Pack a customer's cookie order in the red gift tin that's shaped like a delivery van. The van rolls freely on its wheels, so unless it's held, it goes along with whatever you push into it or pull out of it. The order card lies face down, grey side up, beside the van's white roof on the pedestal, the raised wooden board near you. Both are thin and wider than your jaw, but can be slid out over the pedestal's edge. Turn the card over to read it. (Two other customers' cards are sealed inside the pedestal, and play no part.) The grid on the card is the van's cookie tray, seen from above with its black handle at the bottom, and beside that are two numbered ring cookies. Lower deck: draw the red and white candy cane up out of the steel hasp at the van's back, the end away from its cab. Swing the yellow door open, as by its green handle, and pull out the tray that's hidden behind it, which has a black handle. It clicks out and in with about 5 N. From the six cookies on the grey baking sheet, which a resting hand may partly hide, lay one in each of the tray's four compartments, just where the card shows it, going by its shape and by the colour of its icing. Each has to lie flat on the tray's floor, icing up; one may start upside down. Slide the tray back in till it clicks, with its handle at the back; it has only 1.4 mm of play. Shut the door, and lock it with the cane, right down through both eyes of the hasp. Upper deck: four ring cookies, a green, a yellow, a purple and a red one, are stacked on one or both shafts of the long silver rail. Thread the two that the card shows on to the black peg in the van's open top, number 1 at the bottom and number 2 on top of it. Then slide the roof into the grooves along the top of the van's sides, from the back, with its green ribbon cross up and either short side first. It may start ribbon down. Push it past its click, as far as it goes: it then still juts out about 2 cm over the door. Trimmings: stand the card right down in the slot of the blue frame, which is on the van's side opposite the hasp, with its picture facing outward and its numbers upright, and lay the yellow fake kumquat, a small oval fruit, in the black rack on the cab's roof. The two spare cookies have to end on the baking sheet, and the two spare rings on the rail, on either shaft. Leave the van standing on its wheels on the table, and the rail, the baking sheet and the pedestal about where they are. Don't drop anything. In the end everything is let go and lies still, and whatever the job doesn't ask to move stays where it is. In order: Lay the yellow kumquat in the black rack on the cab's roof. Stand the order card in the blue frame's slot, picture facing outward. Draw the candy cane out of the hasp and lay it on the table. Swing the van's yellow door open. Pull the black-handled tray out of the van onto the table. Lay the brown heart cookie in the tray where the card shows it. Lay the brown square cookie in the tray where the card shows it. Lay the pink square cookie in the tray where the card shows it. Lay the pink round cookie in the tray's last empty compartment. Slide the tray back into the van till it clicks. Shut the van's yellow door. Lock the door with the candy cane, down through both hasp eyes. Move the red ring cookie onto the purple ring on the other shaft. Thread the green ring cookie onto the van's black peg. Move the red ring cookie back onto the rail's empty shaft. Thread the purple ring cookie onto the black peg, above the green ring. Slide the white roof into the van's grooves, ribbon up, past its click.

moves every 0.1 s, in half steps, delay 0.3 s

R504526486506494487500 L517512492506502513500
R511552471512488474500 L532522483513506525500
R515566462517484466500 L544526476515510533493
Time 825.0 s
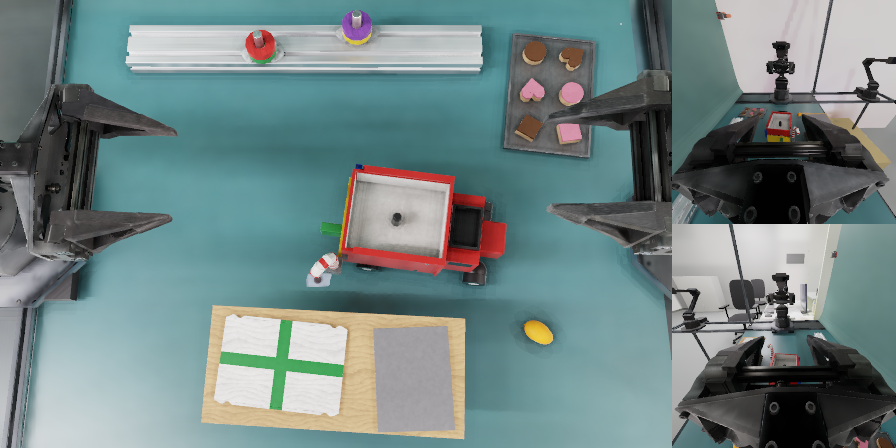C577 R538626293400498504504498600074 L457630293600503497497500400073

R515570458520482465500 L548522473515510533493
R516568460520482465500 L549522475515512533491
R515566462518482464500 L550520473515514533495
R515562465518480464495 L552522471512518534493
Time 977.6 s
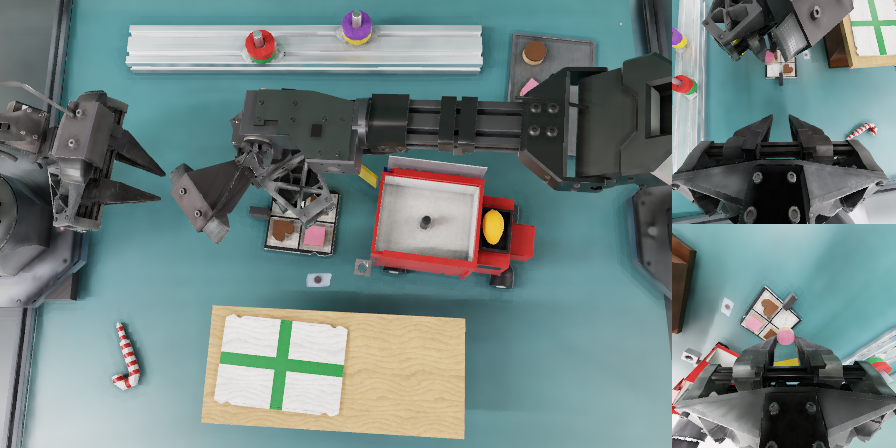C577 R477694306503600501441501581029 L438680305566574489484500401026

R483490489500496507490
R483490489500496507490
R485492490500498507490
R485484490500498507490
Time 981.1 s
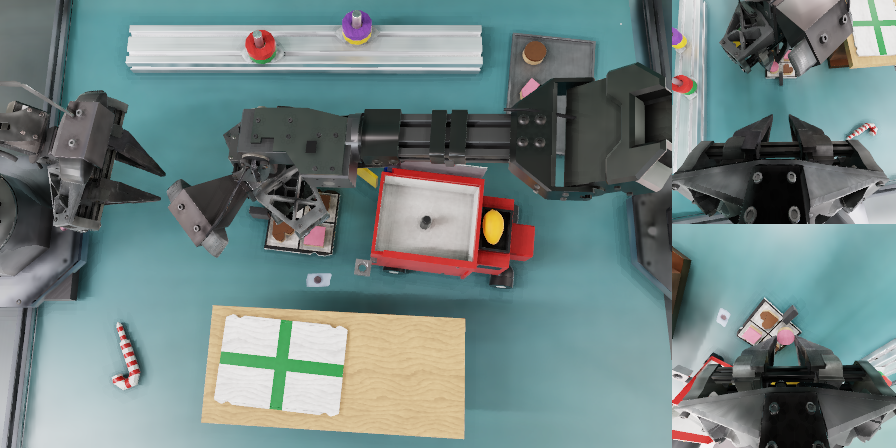C577 R473698304498600501439498579029 L438680305566574489484500401026

R509520501
R506518502
R506518502
R506518502
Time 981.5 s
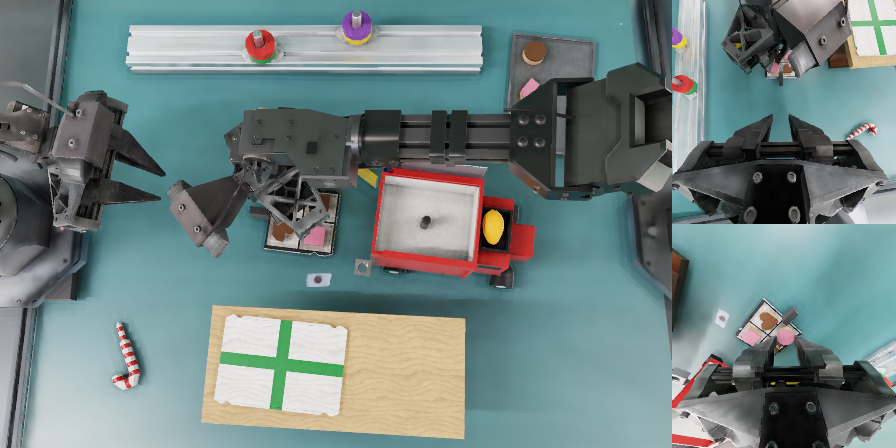C577 R473699304498600501439498579029 L438680305566574489484500401026

R506518502
R506518502
R506514502
R504510500
R502506501
R502504501
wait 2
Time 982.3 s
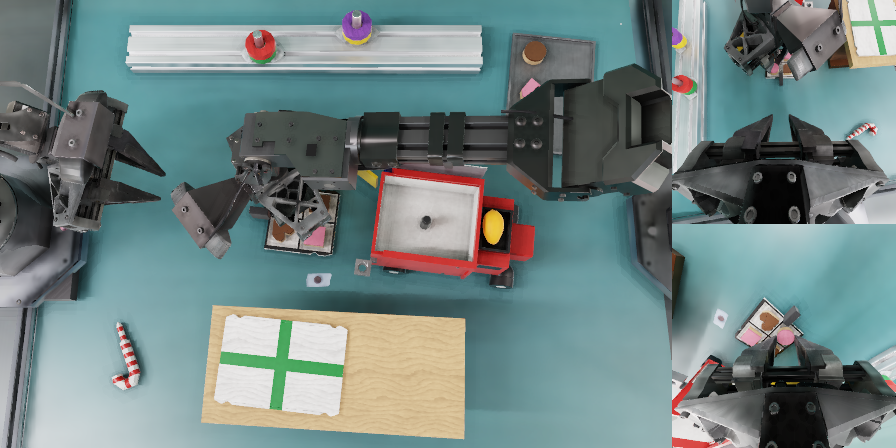C577 R474701304500600501439499579029 L438680305566574489484500401026

hold
R499500502499500502514 L504506500515506502500
R502500501500502500509 L512512500530510505500
R500498500500500500505 L515514498538514503500
R497494501 L517516496540516500500
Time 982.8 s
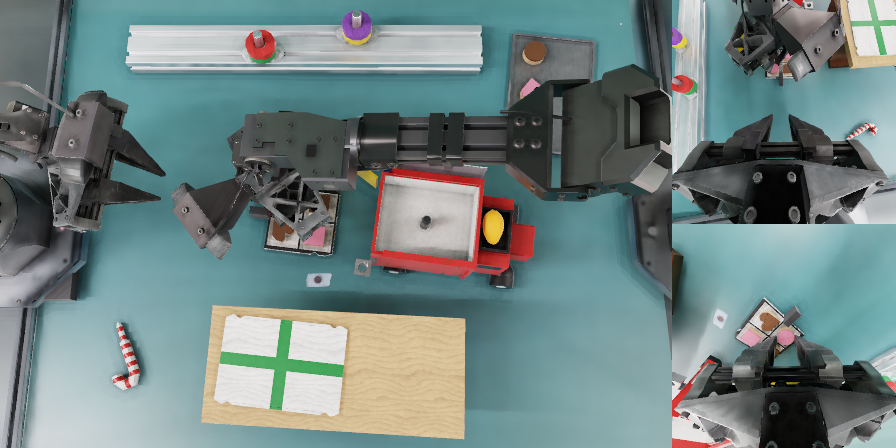C577 R474701304500600501439499579031 L438680306566575491484502401026

R497494501 L518518502541514495500
R497496501 L518520502539514491500
R499468502 L522520500539516484500
R497440501 L523524498535514479500
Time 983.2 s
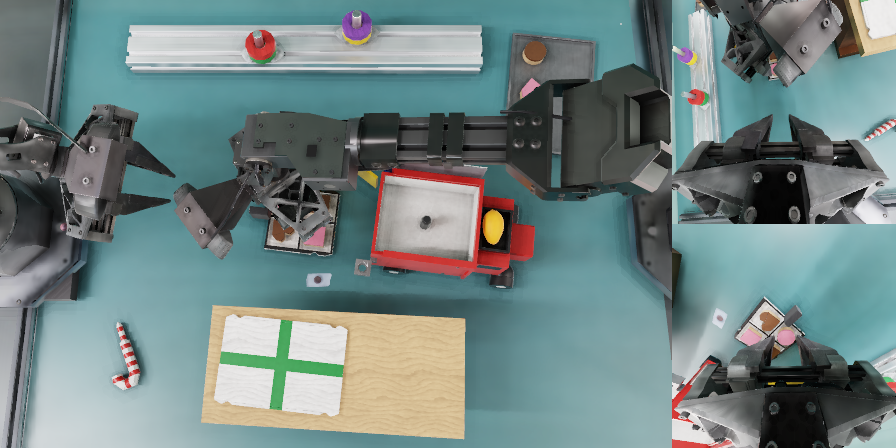C577 R474701304500600501439500579037 L441682305565576503477523405026

R506416499501506503500 L522524495521510478500
R512398496502510508500 L522520495512512477500
R511406498504510509500 L516516494509512482500
R522414495505510508500 L513514494499508483500
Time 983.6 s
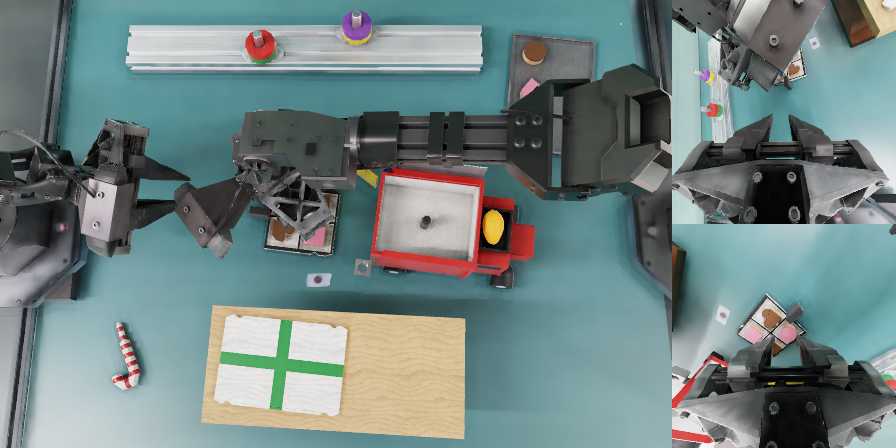C577 R476697304503600501440501580037 L445686305573567513477542413026

R531418492505512508500 L512514496489504484500
R535412487504514509500 L512516496484502485500
R522432488505510508500 L507510497490502489500
R530438486505510508506 L503508495488502490500
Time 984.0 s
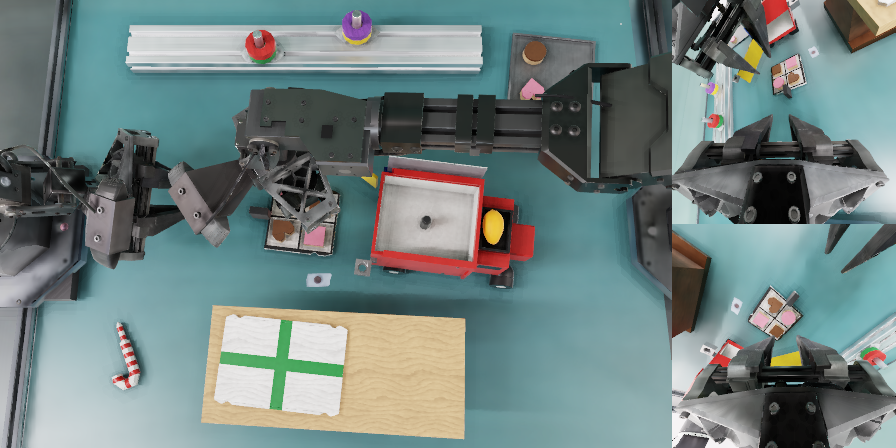C577 R479685304500600502445498583037 L449688304580560510477546414026

R541436481505512508506 L502510494482500491500
R548424476504514509500 L504510498478498490500
R533444481502510508500 L501506498485500493500
R541456481502512508500 L501504498483500494500
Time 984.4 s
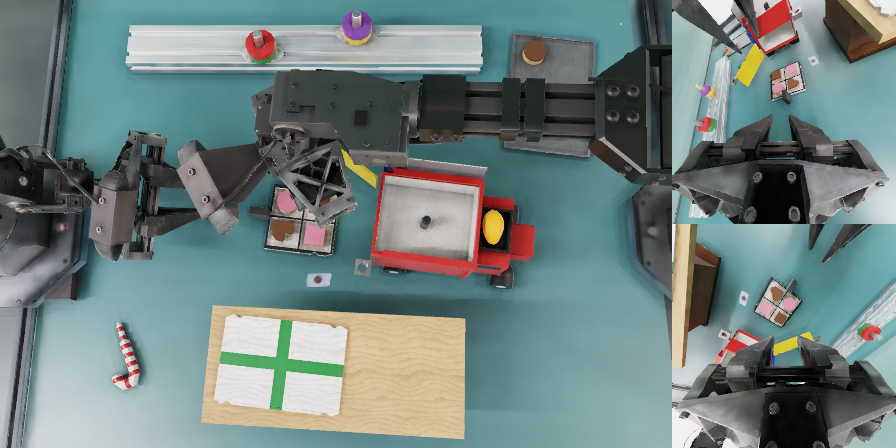C577 R485673304496600505454494589042 L452690304584554504480539410026

R558462480504516509500 L503504495479500492500
R568456475505518510500 L507506497473498490500
R549466479503510507500 L507500497482498491500
R552480478503510507505 L508500498481498493500
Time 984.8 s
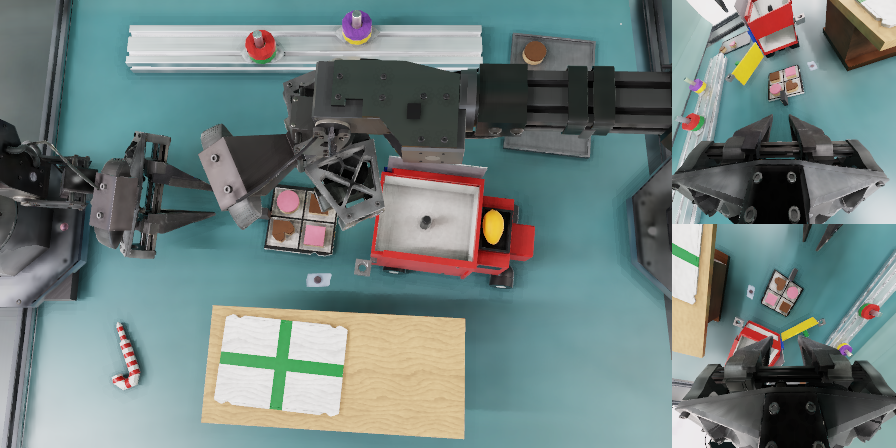C577 R493665302492599507464491593043 L452692303586551499482529406026

R566492478502514508505 L508502495479500492500
R577490476502516508500 L509502496475498491500
R553494479501510506500 L507498500483498494500
R555500481502510508500 L515504495485500493500
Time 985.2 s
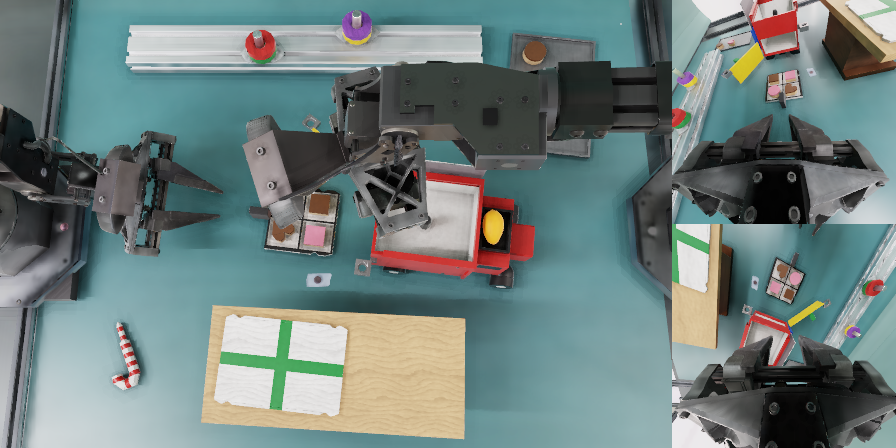C577 R504661300489599509473488596047 L454694303588548494483517403026

R565506480501512510500 L521510492483500494500
R578504474500514512500 L527514491479498492500
R555504481500508507500 L520506491485500493500
R555510481501508510506 L510500492493502496500
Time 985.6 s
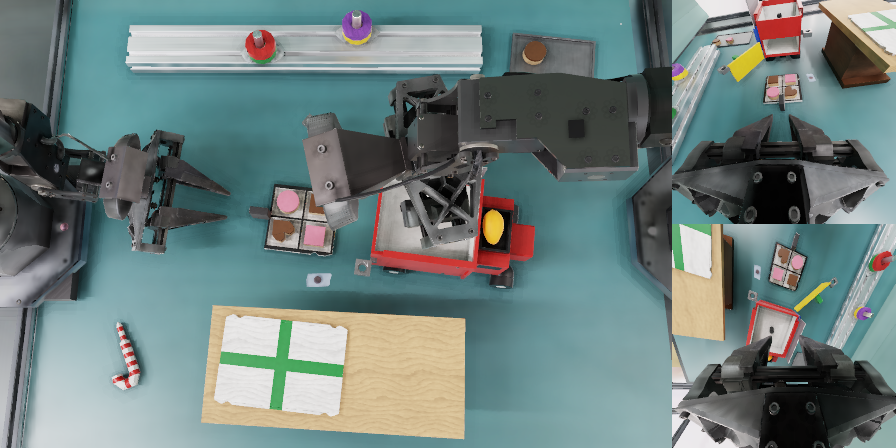C577 R513659297485598510482487597047 L456695303589545490485509402026

R565518480500512512506 L502496494
R576520477498514515500 L499494494
R552518481498508511500 L497494493
R548530483498506511500 L497494493
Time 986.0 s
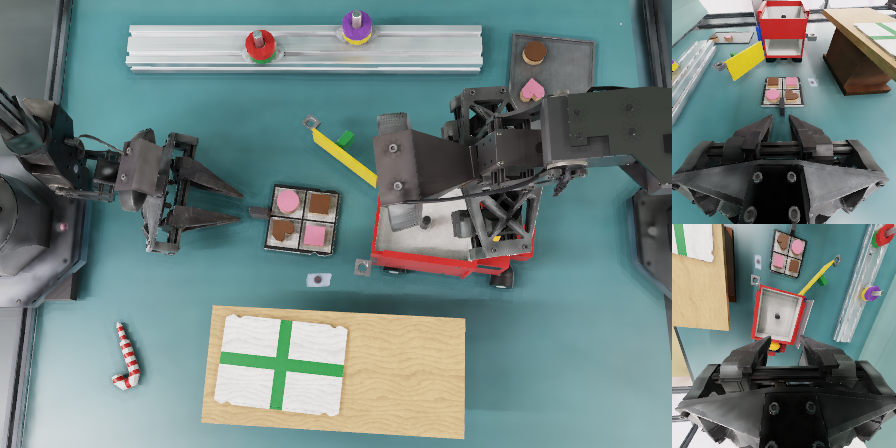C577 R525659295479597511491487599051 L459697303590542488486502401026

R554548482495510511500 L497494493
R562556480493512515500 L498496496
R544544483496506510500 L498496496
R537552486496506507506 L497496498
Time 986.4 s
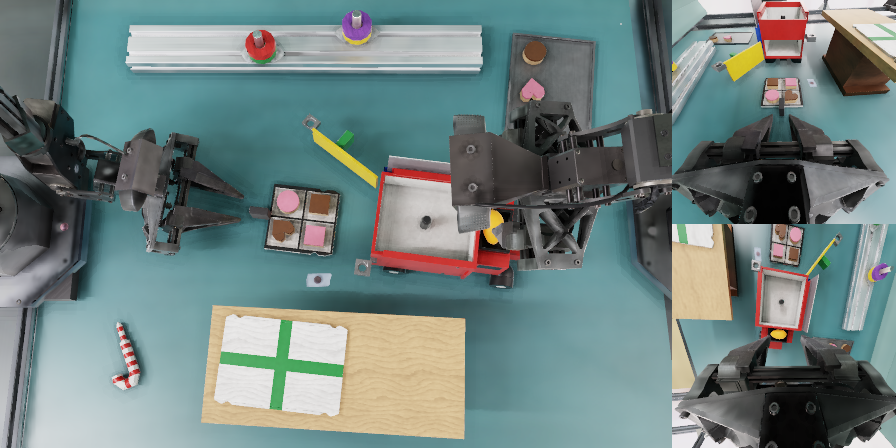C577 R536662292470595510502490599053 L459697302590541488486502401026

R540566485494508506506 L497498498
R543572485494508506500
R534558488495504504500
R521554492497502501500
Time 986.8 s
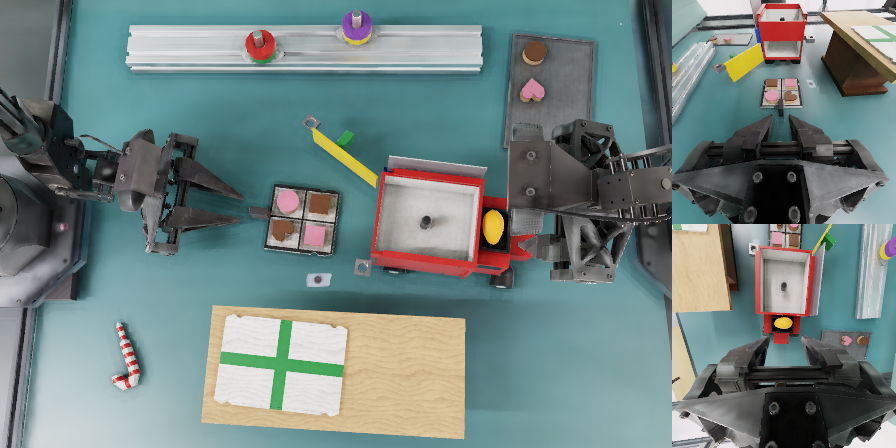C577 R543668290464593509509494599056 L459697302590541487485502401026

R510552495498502499500
R506552494
R506548494499498497500
R506544494
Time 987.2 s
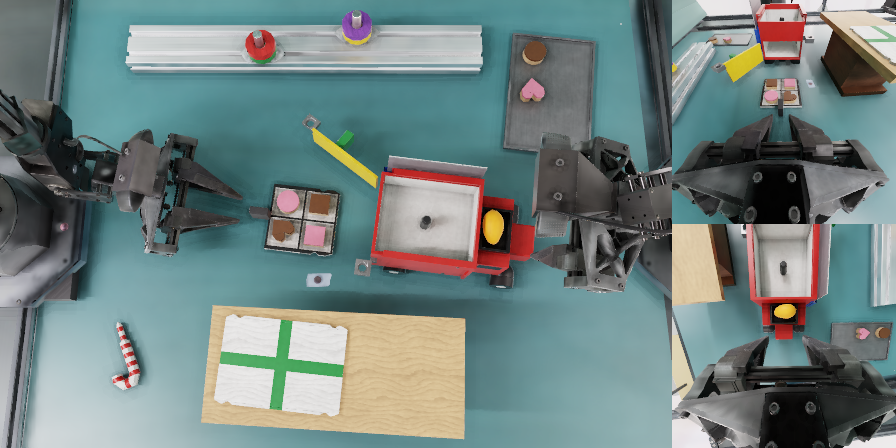C577 R548676289460591507514498599058 L459697302590541487485501401026

R506538494500498496500
R508536495500500493500
R508536495
R508536495500498496500
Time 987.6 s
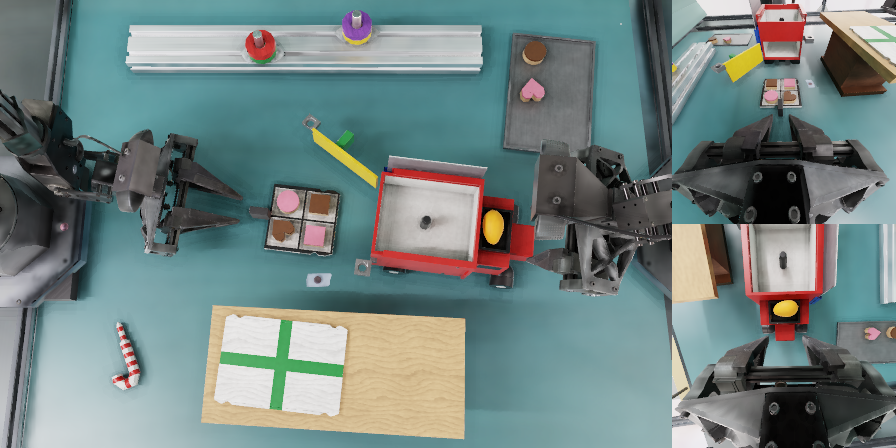C577 R549682288458591507515500599058 L459697302590541487485501401026

R508534495
R507526497
R505520496502498494500
R507518497502498494500
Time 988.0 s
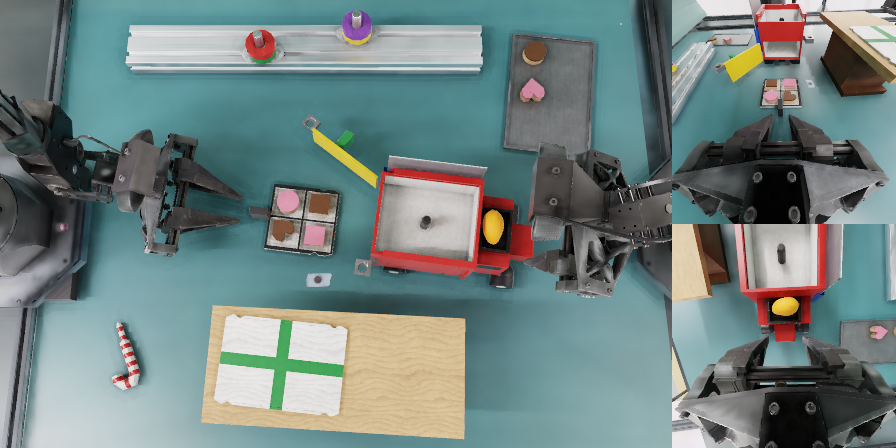C577 R549684288458591506516501599058 L459697302590541487485501401026

R507520497503498492500
R505518496502498494500
R505514496
R504508498
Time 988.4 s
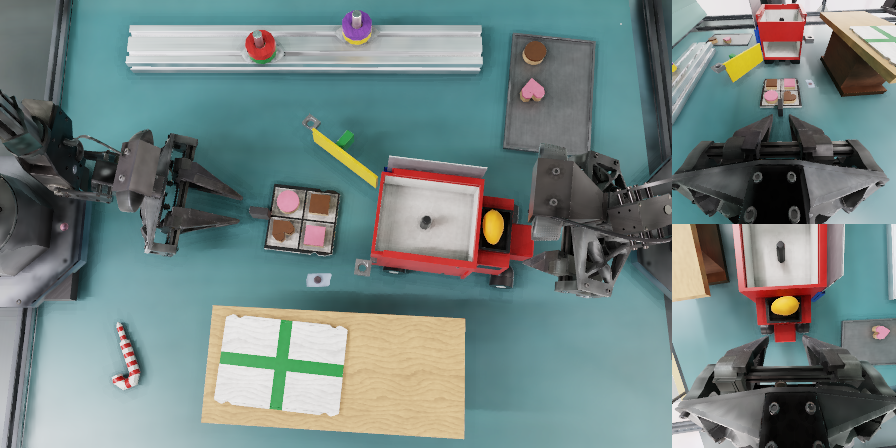C577 R549686288458591506517501599058 L459697302590541487485501401026

hold
hold
hold
hold
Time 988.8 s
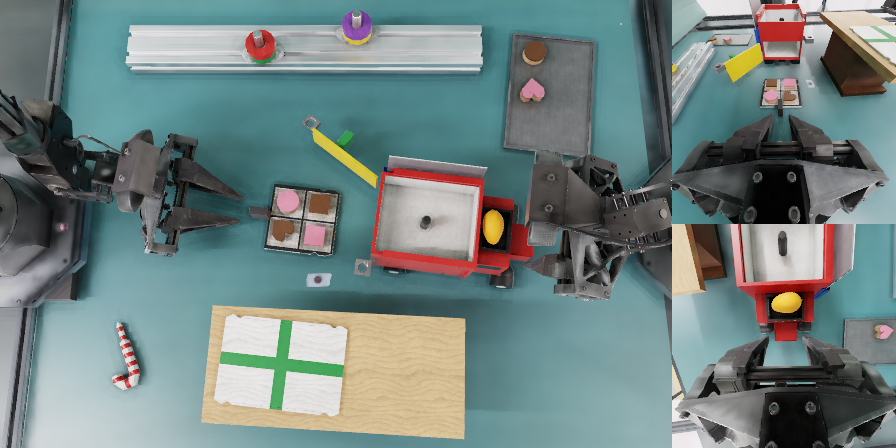C577 R549687288460591507516500599058 L459697302590541487485501401026

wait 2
L512504500
L519510500
L524512499
L519508500
L518508502
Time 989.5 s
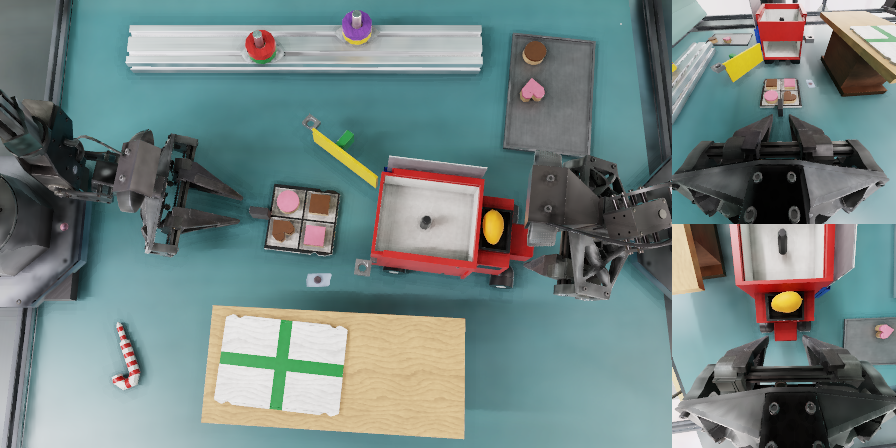C577 R550688288460591507516500599058 L459697302590541487485502401026

L518506502
L519508500
L519508500
L520508498
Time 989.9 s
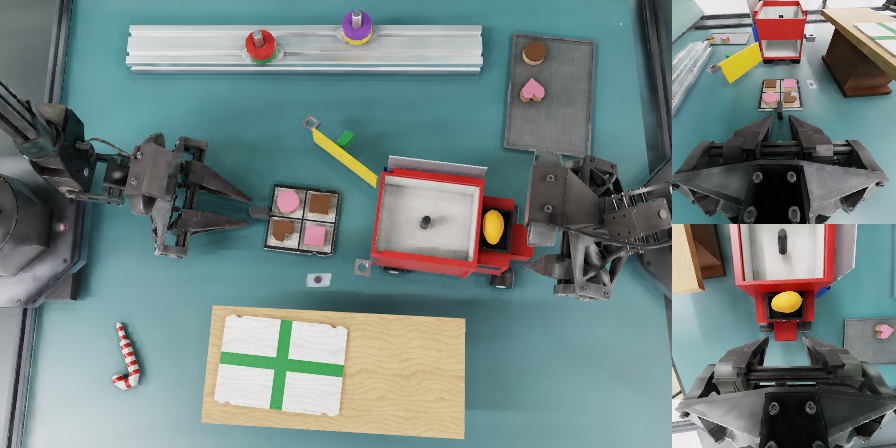C577 R550688288460591507516500599058 L462698302590541487485502401026

L514504500
L511502502
L506502502
L508500503
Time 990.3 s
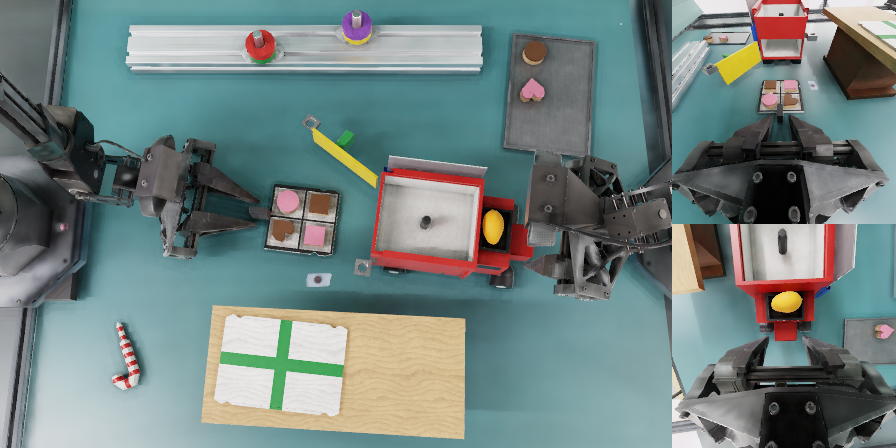C577 R550688288460591507516500599058 L465699301590541487485502401026

L505500503
L506500502
L503500502
hold
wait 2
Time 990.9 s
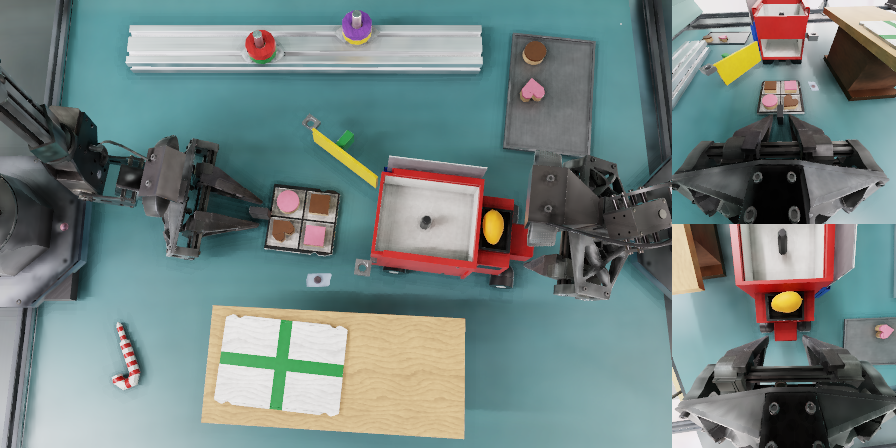C577 R550688288460591507516500599058 L465700301590541487485501401026

R494512501500498500500 L502500501500500500474
R491524504 L500500500500500500474
R488536504 L500500500500500500486
R487538506 L502500501500500500492
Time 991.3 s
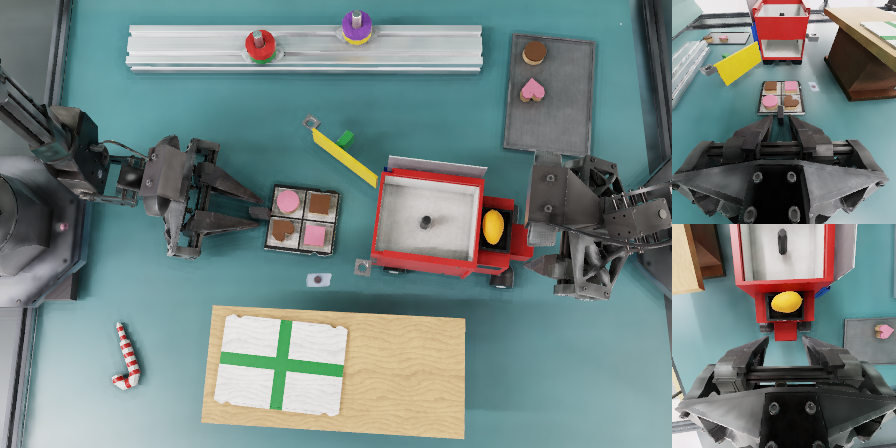C577 R549688288460591506516500599058 L465700301590541487485501401014

R491526506 L500500500500500500492
R498514506 L500500500500500500492
R501506506 L504476500
R501502506 L508456498
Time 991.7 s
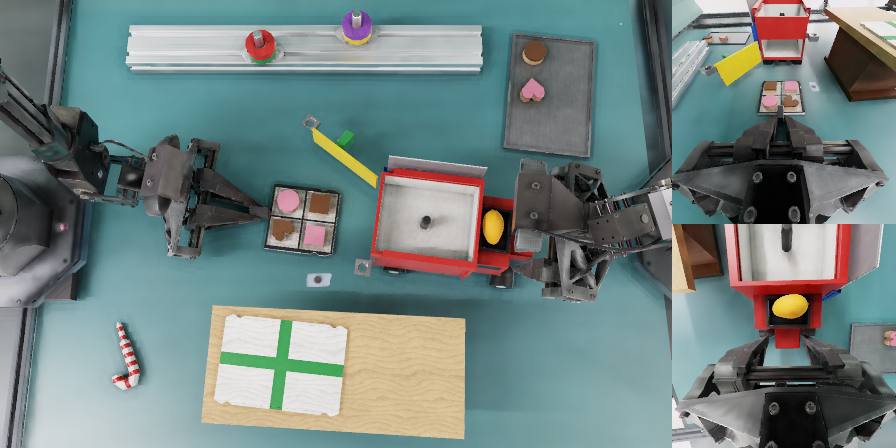C577 R547693287460591506514500599058 L466700301590541487485501401009

R503502507 L508456498
R502502504 L517468492
L525478490
L533480490
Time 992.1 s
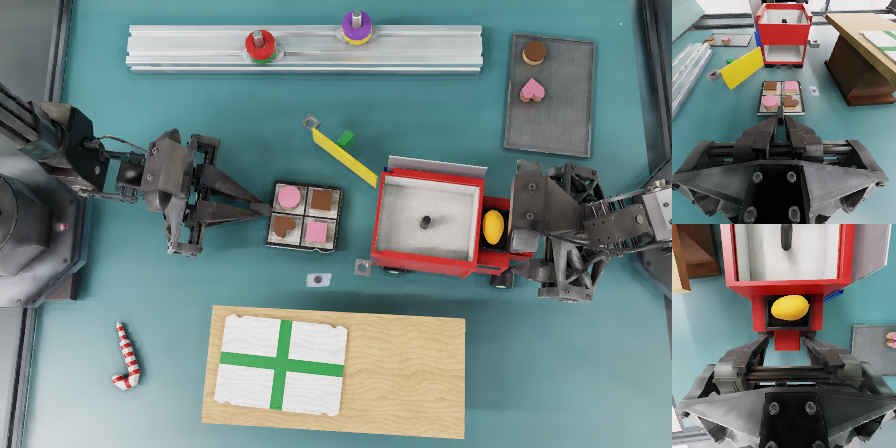C577 R547694288460591506514500599058 L466696302590541488486500401009

L531480492
L528482497
L525482497
L523482498
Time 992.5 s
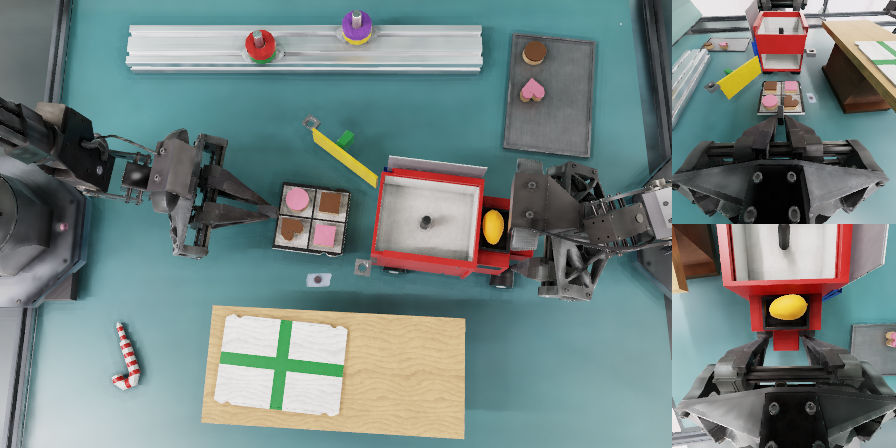C577 R547694288460591506515500599058 L470694300590542486485500401009

L524480496
L521482497
L518482497
R502500501500500500466 L514484500
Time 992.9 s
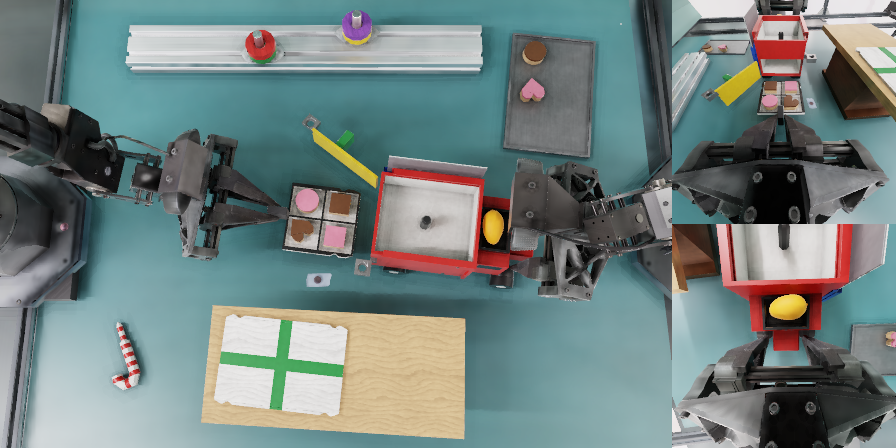C577 R547694288460591506515500599058 L473692299589543487485500401009

R500500500500500500466 L512486500
R498500499500498500478 L510486499
R498500499500498500485 L509486501
R500500500500500500485 L507486500
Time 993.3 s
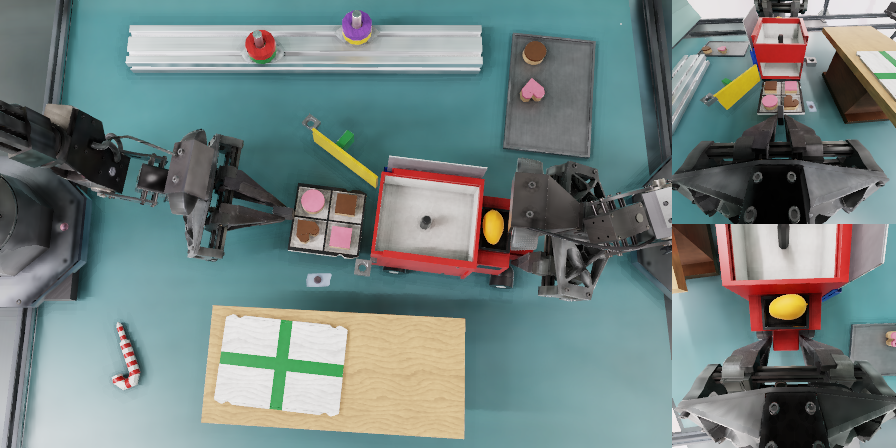C577 R547694288460591506515500599043 L474692299589543487485500401009

R500500500500500500485 L507486500
L506492499
L503494499
hold
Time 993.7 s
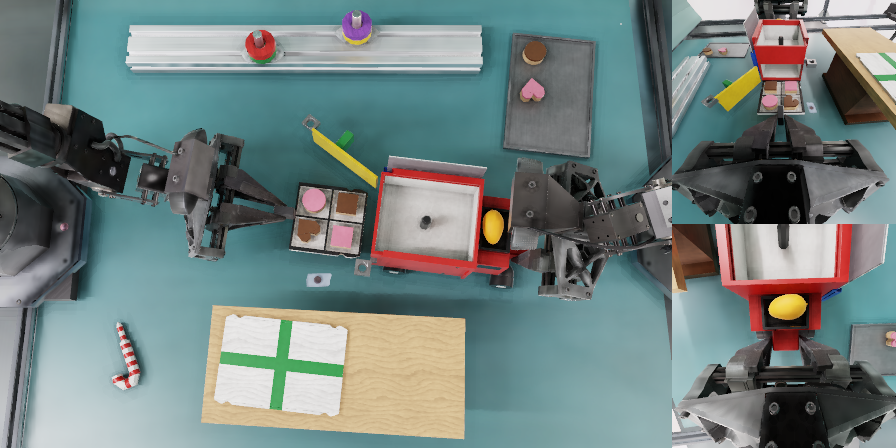C577 R547694288460591506515500599040 L475691299590542487485501401009

hold
hold
hold
hold
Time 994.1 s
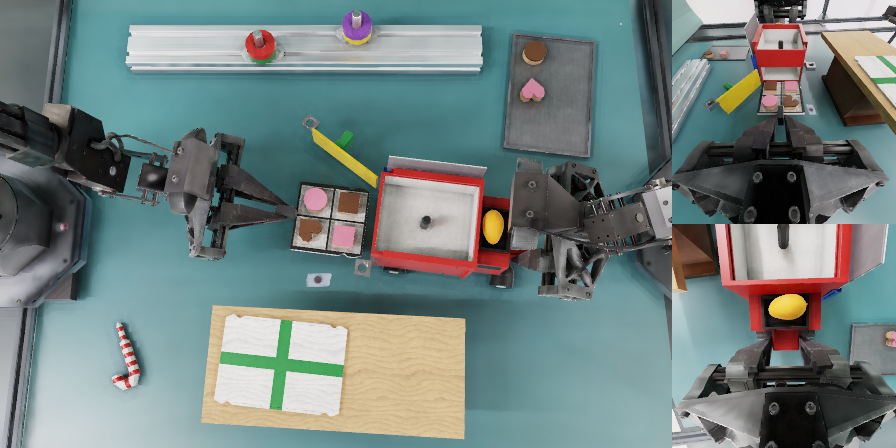C577 R547694288460591506515500599040 L475690299590541487485501401009

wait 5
L507500500
L513498499
L517498499
L514500500
L513502499
L514504500
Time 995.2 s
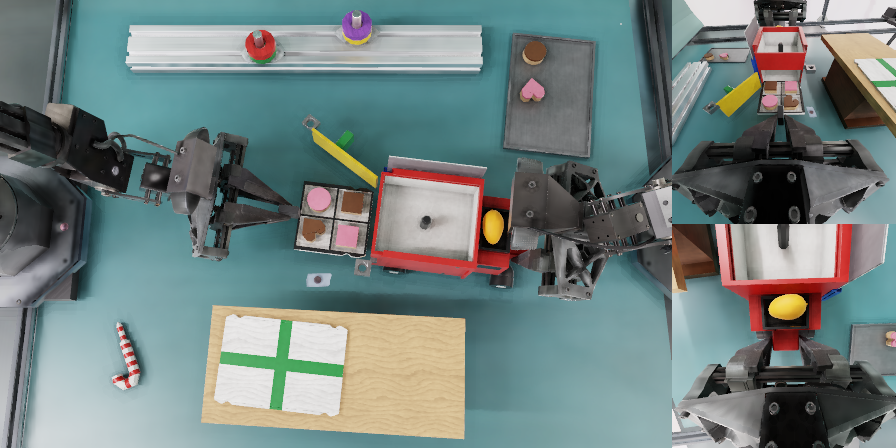C577 R547694288460591506515500599040 L477689299590540486485501401009

L515504498501500503492
L514506500
L514508500
L514510500
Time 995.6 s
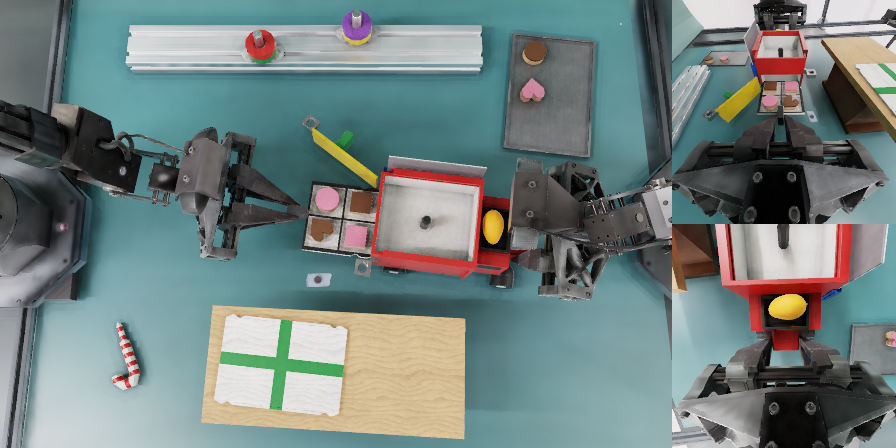C577 R547694288460591506515500599040 L480688299591540486485502401009

L515512498
L513512499
L513512499
L514514500
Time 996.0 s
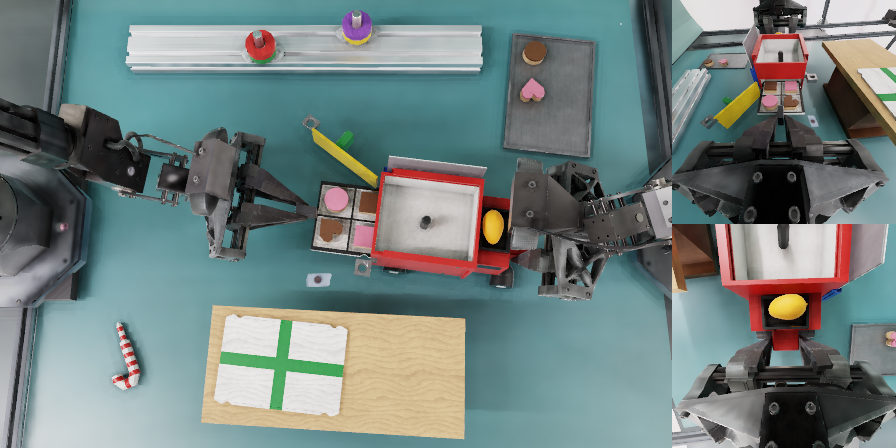C577 R547694288460591506515500599040 L483688298591540486484502401009

L514514500
L513512499
L515510498
L515512498
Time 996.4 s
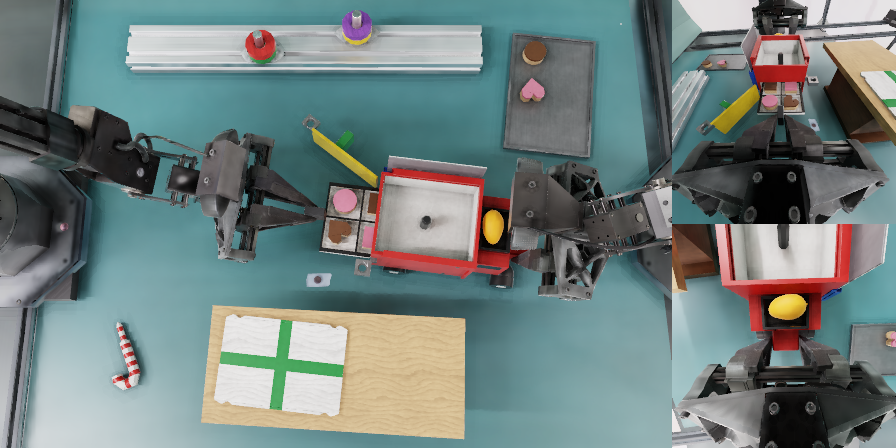C577 R547694288460591506515500599040 L485688298591540486484502401009

L514514500
L513514501
L514514500
L514512500
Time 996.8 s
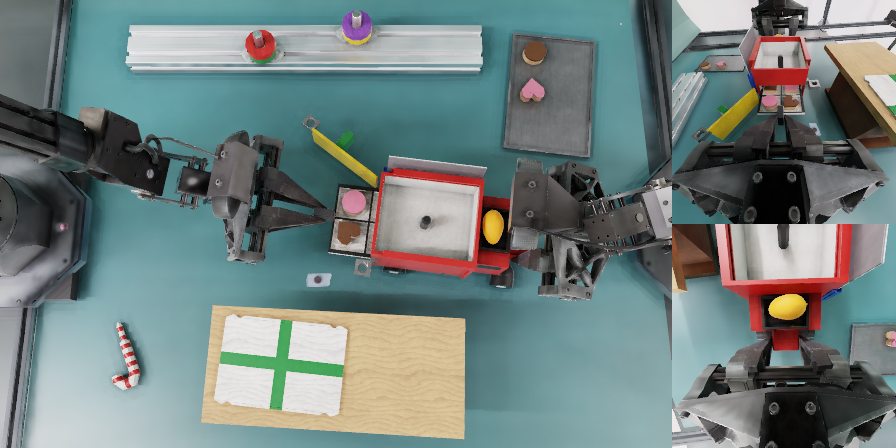C577 R547694288460591506515500599040 L488688297591540486484502401009

L515510498
L514512497
L514512500
L515512498
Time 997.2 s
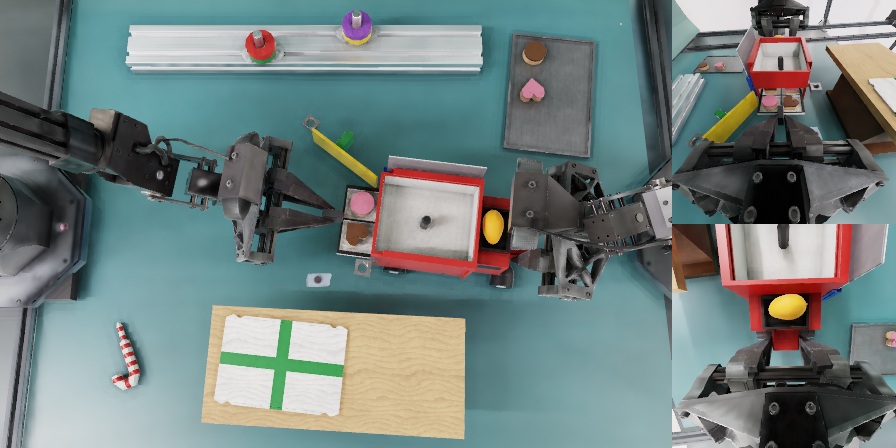C577 R547694288460591506515500599040 L491689297591540486484502401009

L516512501
L513512499
L515510498
L515510498
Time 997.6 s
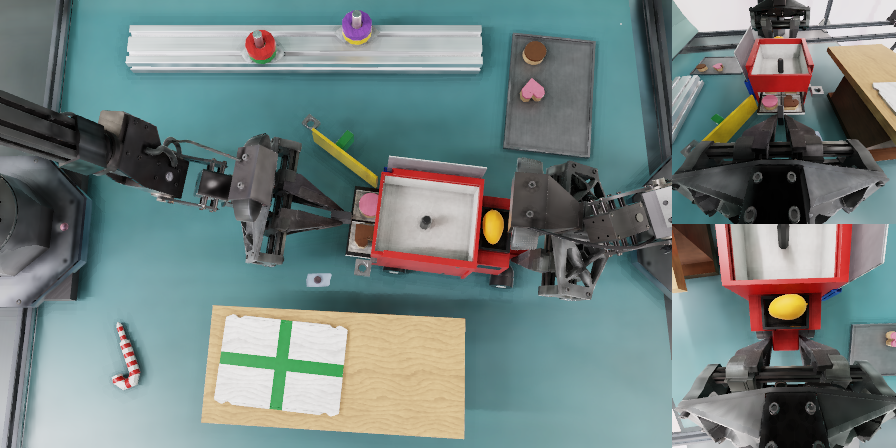C577 R547694288460591506515500599040 L493689297591540486484502401009

L517508499
L514510500
L514510500
L515510498
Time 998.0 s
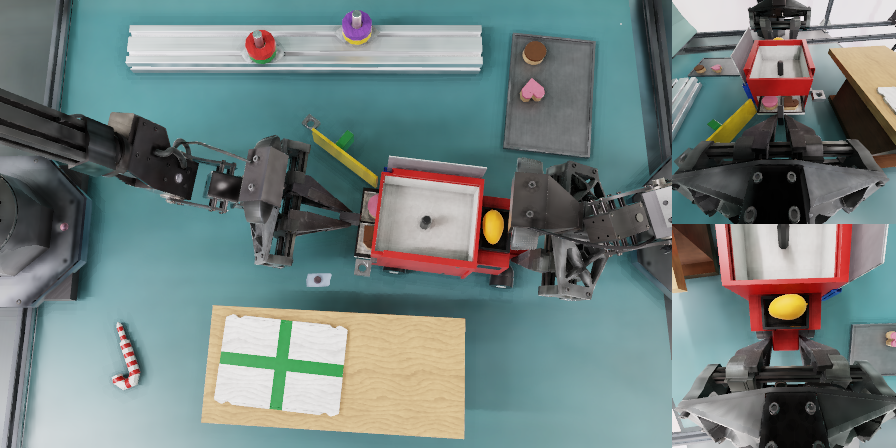C577 R547694288460591506515500599040 L496689296591540486484502401009

L515510498
L515510498
L514510500
L517508499
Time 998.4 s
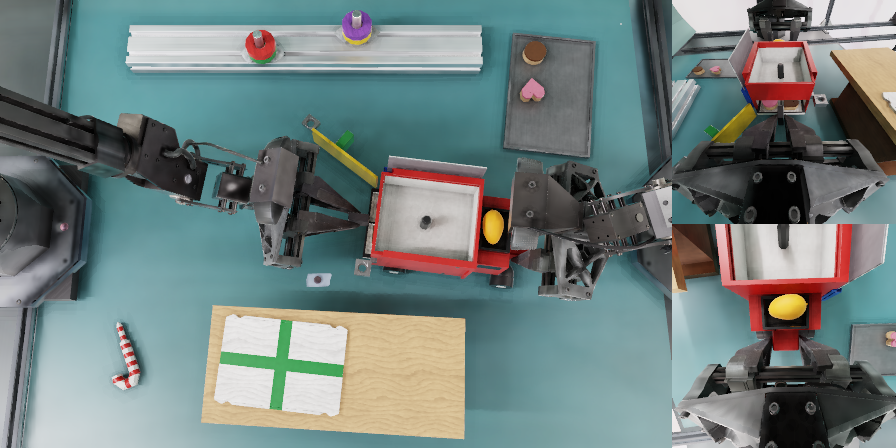C577 R547694288460591506515500599040 L499689296590540486484502401009

L517508499
L515508498
L516508501
L517508499
